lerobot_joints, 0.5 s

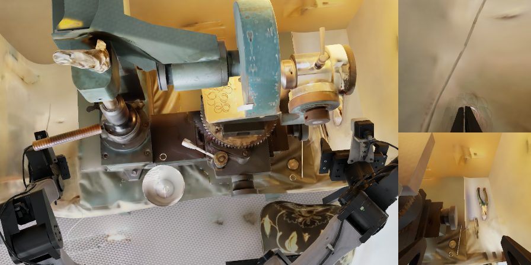R joints -53 68 75 -54 -40 -35, 269 -402 306, 83 -1 -56, -2 -100 -1, 92. L joints 15 112 43 9 -5 7, 367 346 -48, 46 21 -86, 18 -97 -14, 3. Camera 35 -55 1367, 26 -3 -97, -10 -99 0
{"right_j1.pos": -53.0, "right_j2.pos": 68.4, "right_j3.pos": 75.3, "right_j4.pos": -54.3, "right_j5.pos": -40.4, "right_j6.pos": -35.5, "right_grip.pos": 100, "left_j1.pos": 14.8, "left_j2.pos": 111.8, "left_j3.pos": 43.4, "left_j4.pos": 9.2, "left_j5.pos": -4.6, "left_j6.pos": 7.2, "left_grip.pos": 4}

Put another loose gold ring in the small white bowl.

{"right_j1.pos": -53.0, "right_j2.pos": 68.4, "right_j3.pos": 75.3, "right_j4.pos": -54.3, "right_j5.pos": -40.4, "right_j6.pos": -35.5, "right_grip.pos": 100, "left_j1.pos": 14.6, "left_j2.pos": 109.4, "left_j3.pos": 43.3, "left_j4.pos": 9.9, "left_j5.pos": -4.1, "left_j6.pos": 5.7, "left_grip.pos": 0}
